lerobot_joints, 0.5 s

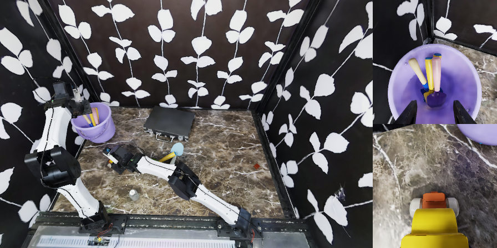R joints 65 158 140 -24 0 -1, 291 325 27, 30 67 -68, 91 -42 0, 32. L joints 19 106 108 -49 0 0, 475 473 259, 64 22 -73, 33 -94 1, 47. Camera -124 -55 875, 64 0 -77, 2 -100 2
{"right_j1.pos": 65.3, "right_j2.pos": 158.1, "right_j3.pos": 139.6, "right_j4.pos": -24.2, "right_j5.pos": -0.3, "right_j6.pos": -0.8, "right_grip.pos": 34, "left_j1.pos": 18.6, "left_j2.pos": 106.0, "left_j3.pos": 107.8, "left_j4.pos": -48.6, "left_j5.pos": 0.0, "left_j6.pos": 0.0, "left_grip.pos": 51}

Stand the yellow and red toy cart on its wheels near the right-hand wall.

{"right_j1.pos": 65.4, "right_j2.pos": 145.2, "right_j3.pos": 127.5, "right_j4.pos": -26.2, "right_j5.pos": 0.0, "right_j6.pos": -0.9, "right_grip.pos": 0, "left_j1.pos": 18.6, "left_j2.pos": 106.2, "left_j3.pos": 108.0, "left_j4.pos": -48.8, "left_j5.pos": 0.2, "left_j6.pos": 0.0, "left_grip.pos": 52}
